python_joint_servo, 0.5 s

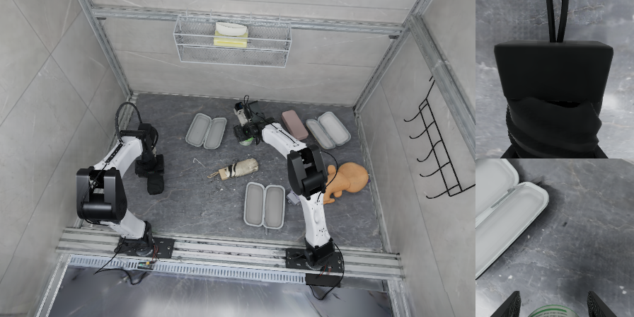R joints 30 128 103 -27 -4 -3, 494 -12 81, 49 36 -80, 56 -83 -3, 60. L joints 1 88 61 -63 0 -13, 260 315 72, 0 0 -100, 27 -96 0, 48. Camera -180 -24 985, 51 2 -86, 7 -100 2
right.servo_j([0.519, 2.230, 1.798, -0.464, -0.074, -0.051])
right.gripper.move(0.060)
left.servo_j([0.024, 1.540, 1.061, -1.099, -0.004, -0.231])
left.gripper.move(0.048)

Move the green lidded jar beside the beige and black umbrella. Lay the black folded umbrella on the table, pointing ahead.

right.servo_j([0.547, 2.264, 1.707, -0.303, 0.012, 0.011])
right.gripper.move(0.018)
left.servo_j([0.271, 1.557, 1.075, -1.107, -0.003, 0.179])
left.gripper.move(0.004)
